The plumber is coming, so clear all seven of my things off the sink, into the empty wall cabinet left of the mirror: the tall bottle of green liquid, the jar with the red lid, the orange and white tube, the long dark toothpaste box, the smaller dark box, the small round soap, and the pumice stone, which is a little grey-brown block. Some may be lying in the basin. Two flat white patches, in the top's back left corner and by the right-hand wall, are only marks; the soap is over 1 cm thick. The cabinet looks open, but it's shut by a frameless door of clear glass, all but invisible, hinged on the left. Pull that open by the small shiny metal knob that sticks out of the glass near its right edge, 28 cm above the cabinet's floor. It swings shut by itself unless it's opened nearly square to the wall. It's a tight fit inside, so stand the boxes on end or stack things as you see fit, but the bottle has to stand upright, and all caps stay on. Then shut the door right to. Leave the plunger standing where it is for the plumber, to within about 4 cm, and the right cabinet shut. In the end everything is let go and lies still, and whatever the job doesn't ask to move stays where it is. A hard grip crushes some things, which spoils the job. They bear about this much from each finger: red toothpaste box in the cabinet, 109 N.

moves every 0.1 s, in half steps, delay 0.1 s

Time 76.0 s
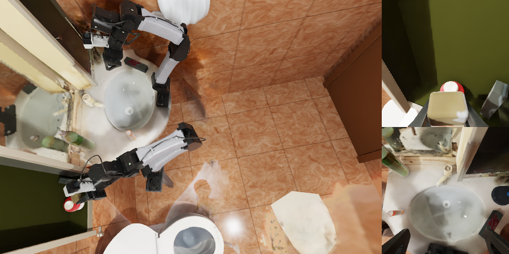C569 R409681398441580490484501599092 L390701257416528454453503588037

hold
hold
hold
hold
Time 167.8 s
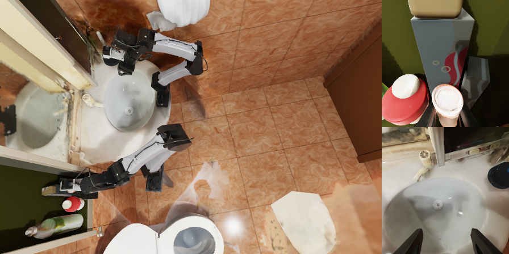C569 R413710408437577503506501600060 L377719267410541490489500599028

L502508502
L502508502
L502508502
L502508502
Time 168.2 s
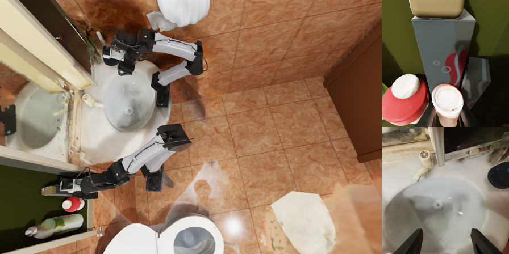C569 R413710408437577503506501600060 L377719267409541490489500599028

L502508502
L502508502
L502508502
L502508502
L502508502
L502508502502500496514
L502508502502500496511
L502504500500500498507
L502496498
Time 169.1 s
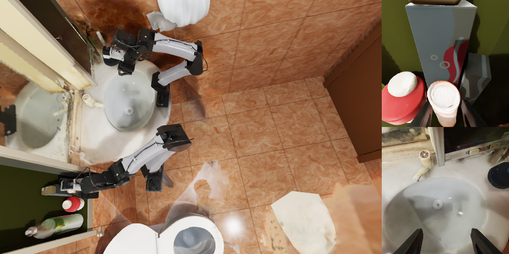C569 R413710408437577503506501600060 L377720267410543491489499599039

L502494498
L500494498
L520502507502502496500
L541510518506506490500
L557492519504506494500
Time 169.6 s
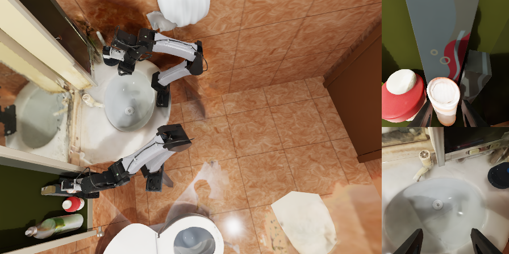C569 R413710408437577503506501600060 L379721268411545491489498599039

L565474515500506500500
L556452503495504512500
L544436496491502520500
L541412484486496533500
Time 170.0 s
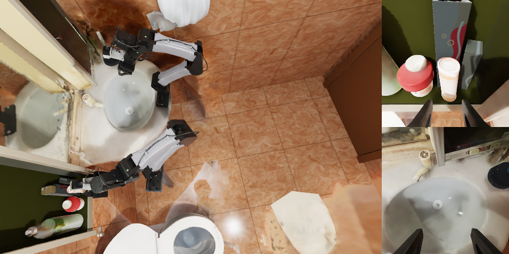C569 R413710408437577503506501600060 L388717267410542487485499599039

L545392474482492541500
L562366463474482551500
L574348458469474558500
L584332466463468562495
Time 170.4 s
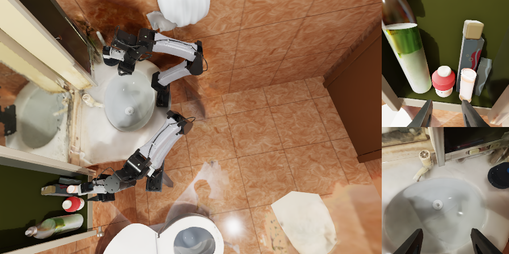C569 R413710408437577503506501600060 L398704258408524470470503595039

L589328476459466560495
L596332491457464556492
L598338501456462552492
L599350513458458546492
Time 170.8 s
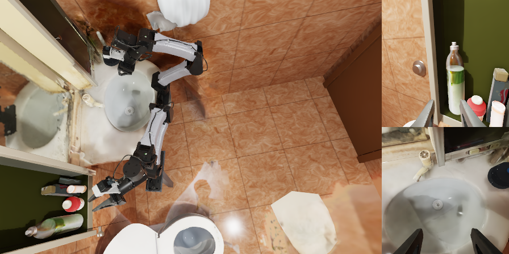C569 R413710408437577503506501600060 L416681249419489442441507580032

L595360521462458542492
L587382522466458534492
L583404518471458527492
L569430511479466519492
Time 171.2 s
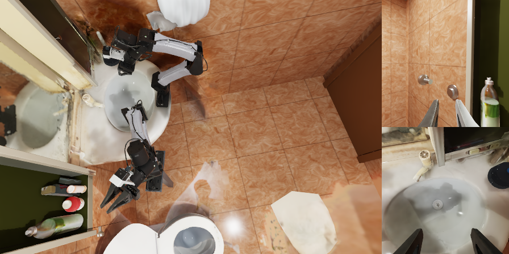C569 R413710408437577503506501600060 L434663248447463424417505556022

L562450499487470513492
L551474479498482506492
L546490468506488500494
L534506454512498491495
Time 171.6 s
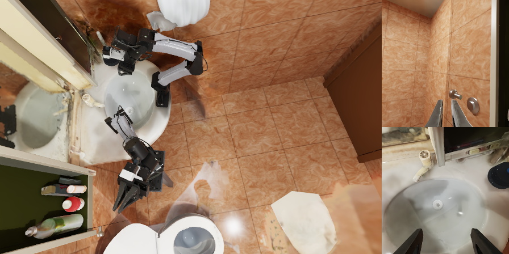C569 R413710408437577503506501600060 L446656246465456417408501539011

L524516449515506485495
L505528444519518477495
L489534440521526469500
L465538444518538465500
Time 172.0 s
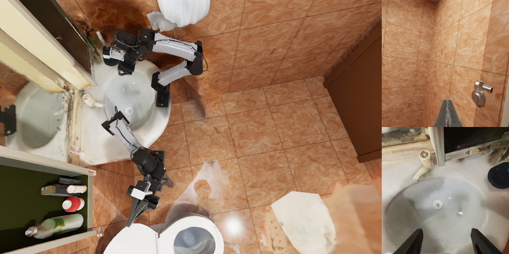C569 R413710408437577503506501600060 L453663235463468413409495541000

L447542447516546463500
L446542455512546467500
L448538462511542473500
L461524476507532480500
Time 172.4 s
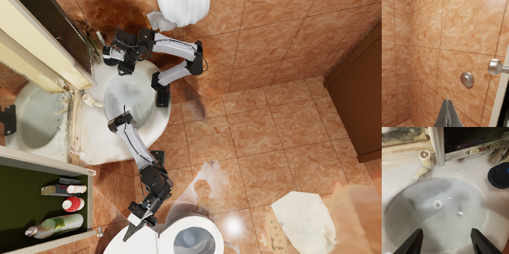C569 R413710408437577503506501600060 L446674224439485422422497562000

L467510486503524486500
L480496495499514488500
L486488501496510490500
L494484502496506492500
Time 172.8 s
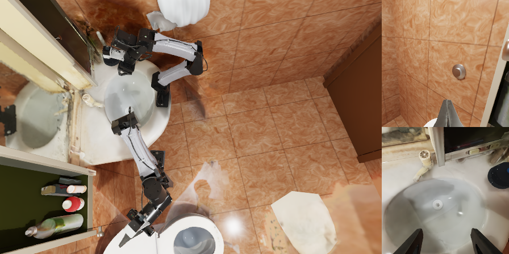C569 R413710408437577503506501600060 L443677221432490427427497568000

L496486502496504494500
L496484502496504494500
L496484502496504494500
L496486502496504496500
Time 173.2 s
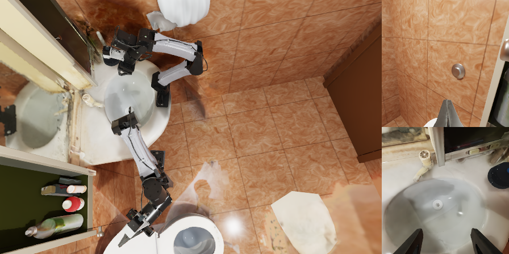C569 R413710408437577503506501600060 L443677221431491428428498569000

L498494500
hold
hold
L500496502
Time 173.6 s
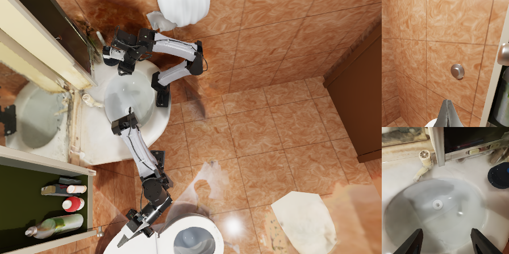C569 R413710408437577503506501600060 L442676221430491429429499570000

L500494502
L500494502
L500494500
L500496500
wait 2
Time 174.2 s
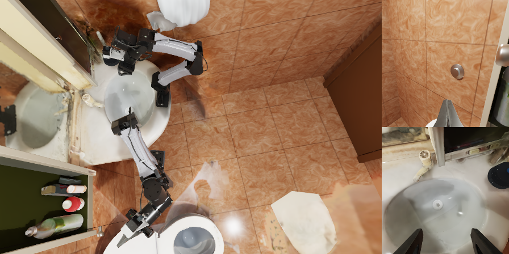C569 R413710408437577503506501600060 L442676221430491430429500571000

hold
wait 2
L493510512504502502500
L483518525506506504500
L470526548508510504500
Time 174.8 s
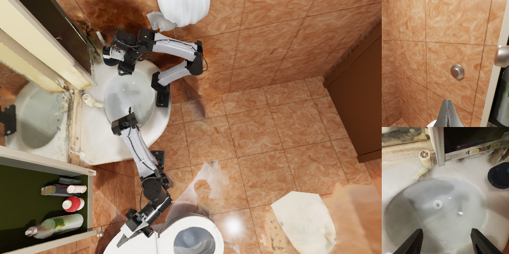C569 R413710408437577503506501600060 L442675222430490430429501571000

L461538566512514505500
L458546580516514507500
L460548584520514509500
L458542584521514511500
